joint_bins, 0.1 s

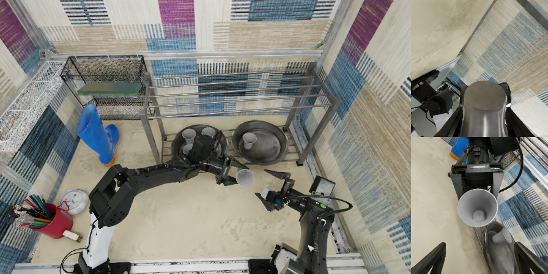R joints -33 53 30 -33 -75 -102, 238 -264 189, 64 73 -23, 63 -34 70, 86. L joints -48 122 88 8 50 -110, 279 -200 178, -19 -94 -28, 60 -33 72, 51. Camera -111 -64 885, 63 0 -78, -2 -100 -1

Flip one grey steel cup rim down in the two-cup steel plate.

129 135 135 116 130 126 226 128 128 128 128 128 167 122
